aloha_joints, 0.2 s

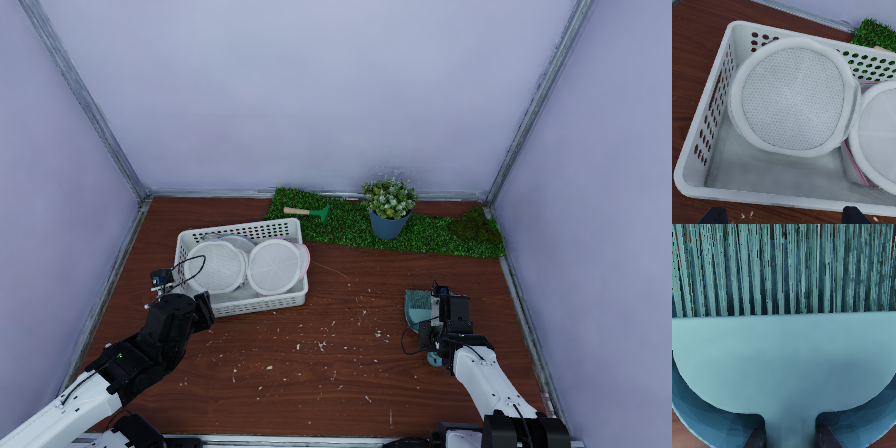R joints -1 68 27 -20 1 2, 263 -314 36, 49 -3 -87, -6 -100 0, 27. L joints -32 50 33 -23 -33 -35, 272 241 173, 85 11 -52, 23 -95 18, 59. Camera -107 -77 907, 63 1 -77, 2 -100 0
[-0.560, 0.866, 0.580, -0.394, -0.568, -0.615, 0.64, -0.024, 1.189, 0.474, -0.341, 0.010, 0.034, 0.29]

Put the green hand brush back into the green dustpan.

[-0.560, 0.866, 0.580, -0.394, -0.568, -0.615, 0.63, -0.027, 1.202, 0.474, -0.320, 0.010, 0.033, 0.17]
